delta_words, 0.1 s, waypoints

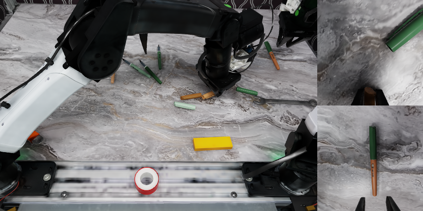R 390 411 593, -2 97 22, 100 2 0, 26. L 175 473 450, 21 97 14, 54 1 -84, 15. Camera 489, 2 77 64, 100 -3 0

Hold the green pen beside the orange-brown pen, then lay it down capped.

R left 43 up 15 near 9 tipaway 1 ccw 5 tipright 1 open 1 L left 27 up 70 near 6 tipnear 1 cw 1 close 15
